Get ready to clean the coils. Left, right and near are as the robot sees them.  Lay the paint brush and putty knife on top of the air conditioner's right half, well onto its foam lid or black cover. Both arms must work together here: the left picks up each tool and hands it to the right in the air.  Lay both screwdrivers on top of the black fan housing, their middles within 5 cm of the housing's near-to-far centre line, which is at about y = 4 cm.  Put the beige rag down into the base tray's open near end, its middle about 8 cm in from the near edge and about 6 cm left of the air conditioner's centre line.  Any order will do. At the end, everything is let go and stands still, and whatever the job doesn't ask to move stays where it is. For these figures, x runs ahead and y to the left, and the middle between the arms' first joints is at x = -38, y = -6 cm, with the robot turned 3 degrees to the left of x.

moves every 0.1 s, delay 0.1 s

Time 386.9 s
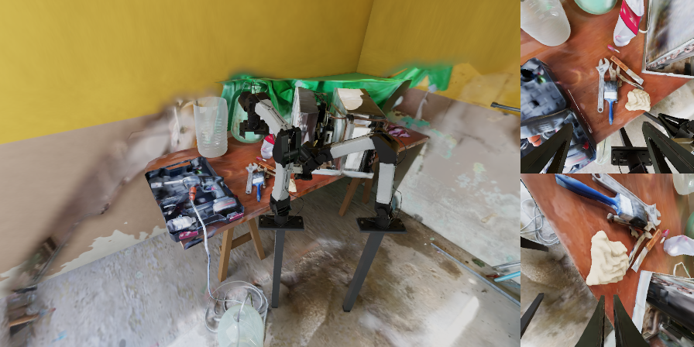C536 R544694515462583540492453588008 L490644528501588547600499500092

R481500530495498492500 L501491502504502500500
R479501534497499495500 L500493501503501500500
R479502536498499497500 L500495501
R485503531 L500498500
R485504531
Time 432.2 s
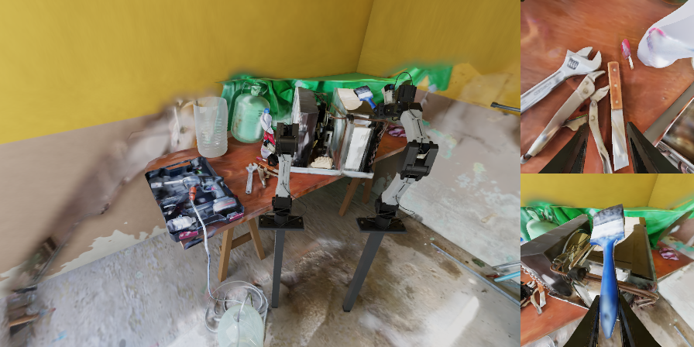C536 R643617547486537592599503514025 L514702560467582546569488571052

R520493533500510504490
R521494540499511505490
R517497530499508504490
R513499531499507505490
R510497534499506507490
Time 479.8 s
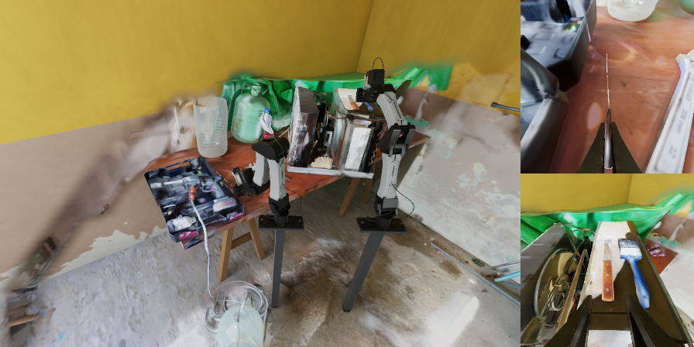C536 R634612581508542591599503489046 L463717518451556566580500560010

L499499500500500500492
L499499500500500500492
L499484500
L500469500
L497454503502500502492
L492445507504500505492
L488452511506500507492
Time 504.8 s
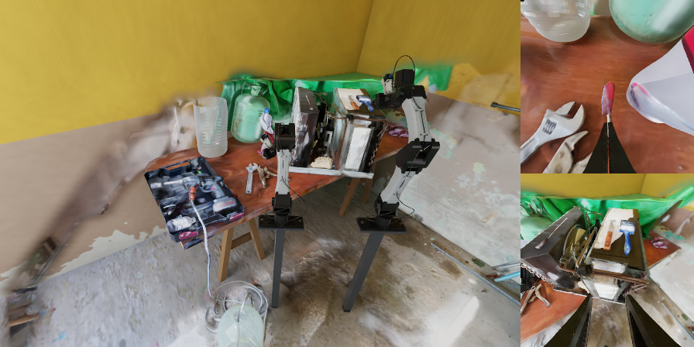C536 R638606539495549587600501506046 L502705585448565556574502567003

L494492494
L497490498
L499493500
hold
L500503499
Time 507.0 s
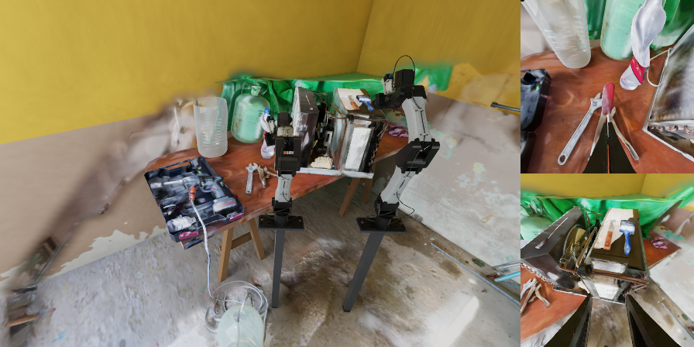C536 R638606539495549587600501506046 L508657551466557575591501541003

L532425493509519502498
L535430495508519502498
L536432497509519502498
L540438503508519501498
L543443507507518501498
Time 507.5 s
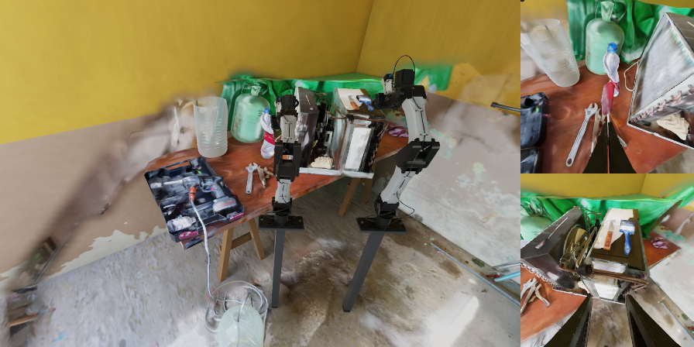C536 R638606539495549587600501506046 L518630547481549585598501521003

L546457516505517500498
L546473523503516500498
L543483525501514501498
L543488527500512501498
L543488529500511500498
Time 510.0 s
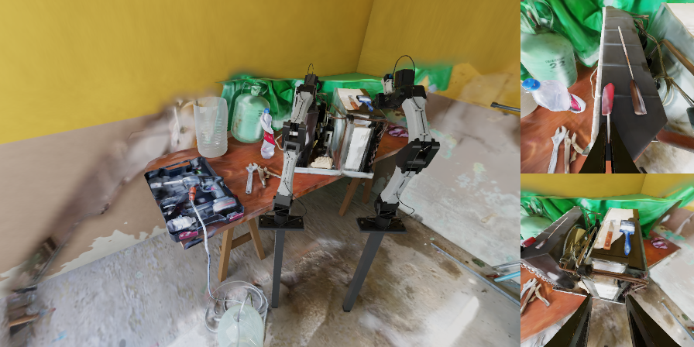C536 R638606539495549587600501505046 L556625579505561579600502491013

L507504505
L505502503
L504502501
L500487491503501499500
L496472482507501498500
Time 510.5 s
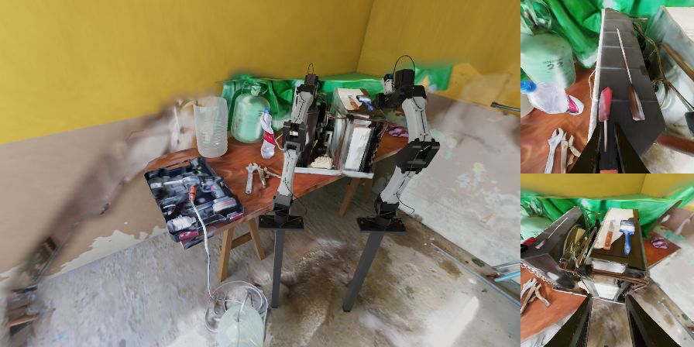C536 R638606539495549587600501505046 L557625581506560580600501491018

L492458472510501497500
L487445462512502497500
L486447460512504498500
L487461465510505499500
L489478473506505502500
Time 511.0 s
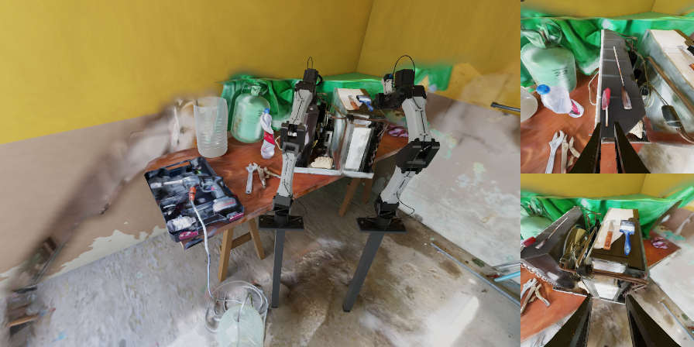C536 R638606539495549587600501505046 L555612572511551585599497489018

L491489480503505503500
L492492484502504503500
L491490485503503503500
L489487484504502502500
L487485484505502502500
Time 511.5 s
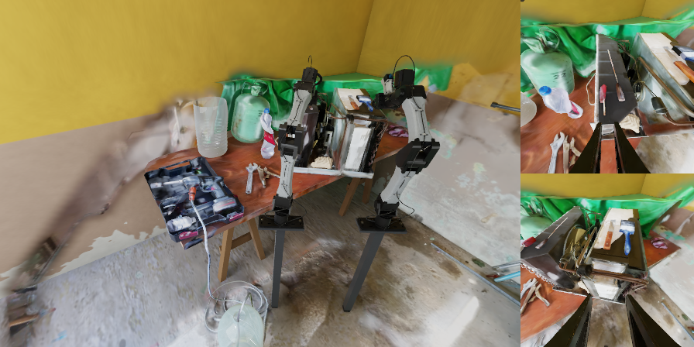C536 R638606539495549587600501505046 L556610567516549585598498482018

L487485484504502502500
L487487485504501502500
L488490488503501502500
L488492490503500502500
L489492492503500502500
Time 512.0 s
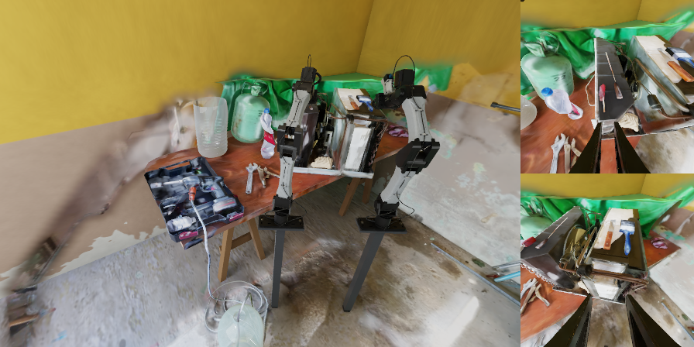C536 R638606539495549587600501505046 L555607564519547586598498480018

L489493493502499502500
L489492493502499502500
L488492493502499502500
L490492493
L494494493
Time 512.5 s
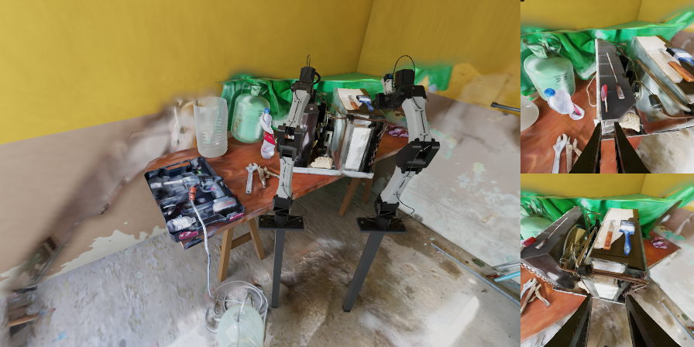C536 R638606539495549587600501505046 L553606564518546587598500480018

L498499496
L499503500
L500505502
L500504502
L500504502
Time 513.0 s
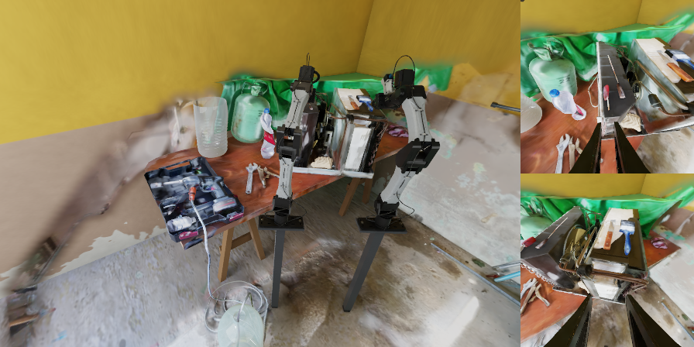C536 R638606539495549587600501505046 L552604562518545587598501480018

L500504502
L500503502
L500502502
L500502502
L501501502
L501502501
L501501501
L501501501
L501501502
L501501501
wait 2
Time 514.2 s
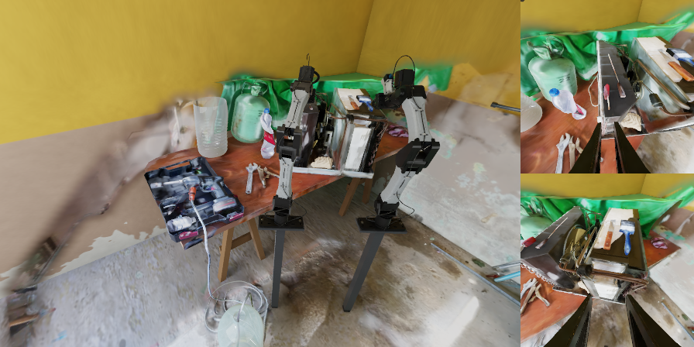C536 R638606539495549587600501505046 L552605562518546587598501480018

hold
hold
hold
hold
hold
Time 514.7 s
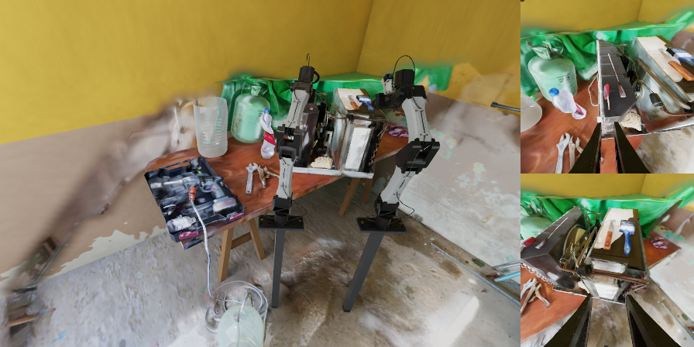C536 R638606539495549587600501505046 L552606562518546587598501480018

hold
hold
hold
hold
hold
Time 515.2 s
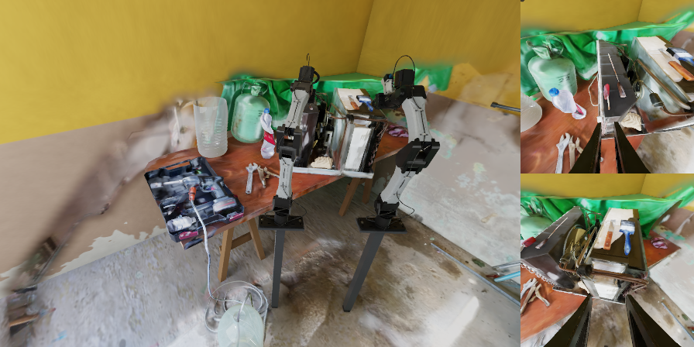C536 R638606539495549587600501505046 L552606562518546587598501480018

hold
hold
hold
hold
hold
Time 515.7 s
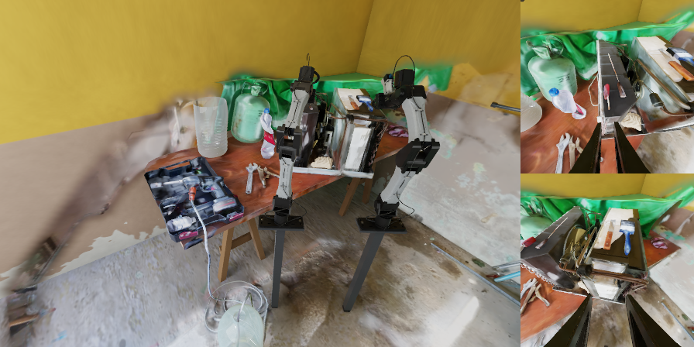C536 R638606539495549587600501505046 L552606562518546587598501480018

done
